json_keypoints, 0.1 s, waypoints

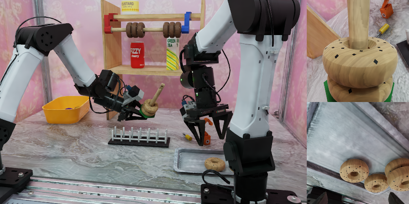R 183 -236 80, -14 -17 -98, 64 -77 4, 74. L 412 -5 65, 18 -90 -40, -86 6 -51, 20. Camera -508 -185 358, 96 15 -25, 16 -99 0
{"right": {"points": [200.0, -216.1, 197.0, 152.5, -200.2, 78.3, 212.7, -272.0, 81.7]}, "left": {"points": [390.7, 103.1, 113.0, 394.8, -3.5, 54.7, 428.8, -6.0, 75.1]}}

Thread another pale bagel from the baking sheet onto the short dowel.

{"right": {"points": [194.8, -219.2, 195.4, 142.5, -203.2, 78.7, 202.9, -275.7, 79.8]}, "left": {"points": [389.7, 102.9, 113.2, 398.9, -4.2, 58.0, 423.2, -5.9, 72.7]}}
